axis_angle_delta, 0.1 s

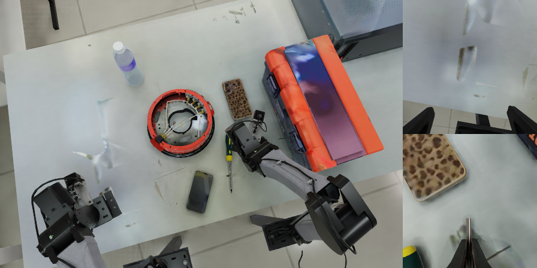R 330 -166 15, 45 -23 -86, -51 -86 -4, 8. L 217 329 151, 20 4 -98, 21 -98 0, 89. Camera 153 49 949, 24 -7 -97, -26 -97 0

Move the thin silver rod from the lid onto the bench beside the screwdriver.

right position: 0.6 -0.3 0.2; rotation: -0.54 -0.82 0.16 2.5; gripper: 0.0
left position: 0.2 -0.2 1.1; rotation: 0.25 -0.95 -0.19 2.6; gripper: 9.0
